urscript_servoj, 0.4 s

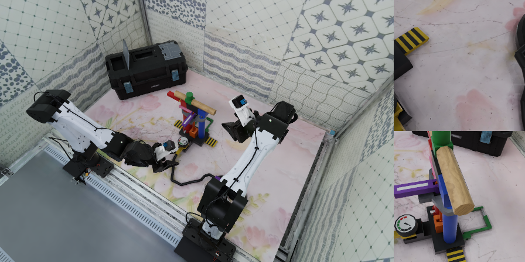R joints -4 88 90 -68 -58 -66, 334 -182 302, 25 84 -49, 96 -27 4, 57. L joints -76 82 37 7 -31 -15, 172 -33 119, 65 -54 -54, -67 -74 -8, 49. Camera -131 -339 964, 46 30 -84, 54 -84 0
servoj([-0.0670, 1.5437, 1.5748, -1.1891, -1.0150, -1.1574]) # right
rq_move(94) # right
servoj([-1.3342, 1.4384, 0.6412, 0.1224, -0.5444, -0.2702]) # left
rq_move(118) # left

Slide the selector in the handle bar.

servoj([-0.0691, 1.5396, 1.5760, -1.2107, -0.9788, -1.1383]) # right
rq_move(91) # right
servoj([-1.3386, 1.4026, 0.6219, 0.2175, -0.5022, -0.2659]) # left
rq_move(115) # left
